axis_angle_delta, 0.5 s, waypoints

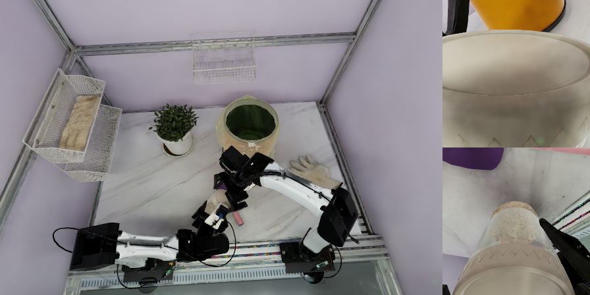R 178 9 163, -19 50 -85, -91 -42 -5, 95. L 156 45 106, 86 -28 -43, -45 -81 -38, 77. Camera -90 11 983, 51 -1 -86, -5 -100 -2

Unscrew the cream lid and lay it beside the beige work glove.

right position: 0.0 0.0 0.0; rotation: -0.98 0.22 0.01 0.3; gripper: 5.5
left position: 0.0 0.0 0.0; gripper: 3.6
